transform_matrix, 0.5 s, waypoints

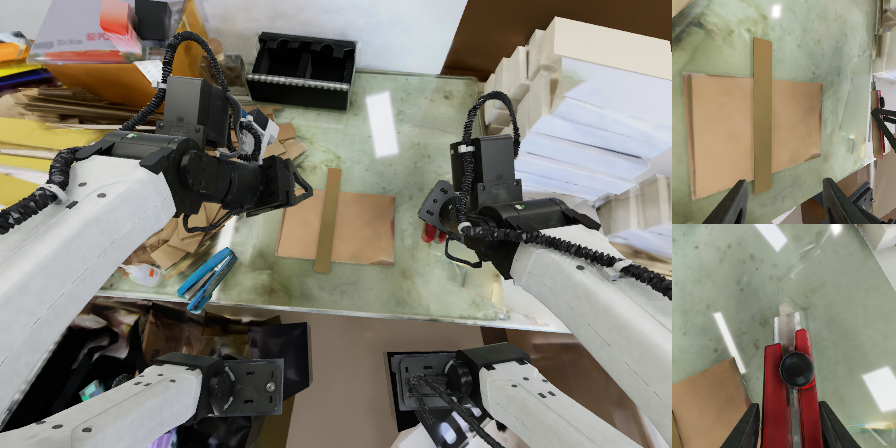R 277 -191 86, 51 -9 -86, -49 -85 -20, 41. L 287 67 138, 27 -57 -78, -9 -82 57, 50. Camera 52 8 569, 39 -2 -92, -3 -100 0
right matrix: 0.708 -0.493 0.506 0.277 -0.525 -0.846 -0.089 -0.191 0.472 -0.202 -0.858 0.086; gripper: 0.041
left matrix: 0.959 -0.090 0.269 0.287 0.083 -0.818 -0.570 0.067 0.272 0.569 -0.776 0.138; gripper: 0.050

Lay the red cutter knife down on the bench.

right matrix: 0.688 -0.487 0.538 0.289 -0.435 -0.870 -0.231 -0.218 0.581 -0.075 -0.810 0.072; gripper: 0.000
left matrix: 0.959 -0.097 0.265 0.287 0.077 -0.812 -0.578 0.066 0.271 0.575 -0.772 0.138
